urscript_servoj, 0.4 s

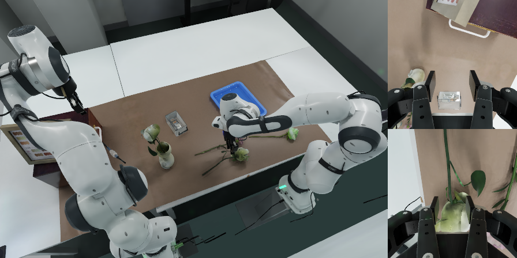R joints 51 -9 -10 -138 12 113 -52, 265 -111 111, -35 -1 -94, 94 -4 -35, 41. L joints -9 1 15 -72 0 73 -93, 515 501 465, -1 0 -100, 98 21 -1, 49. Camera -121 250 1150, 48 -18 -86, -35 -94 0
servoj([0.8850, -0.1588, -0.1748, -2.4008, 0.2070, 1.9736, -0.9106]) # right
rq_move(136) # right
servoj([-0.1629, 0.0157, 0.2588, -1.2564, -0.0022, 1.2776, -1.6187]) # left
rq_move(114) # left

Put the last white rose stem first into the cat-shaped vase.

servoj([0.8851, -0.1877, -0.1781, -2.4291, 0.2245, 1.9855, -0.9268]) # right
rq_move(137) # right
rq_move(113) # left
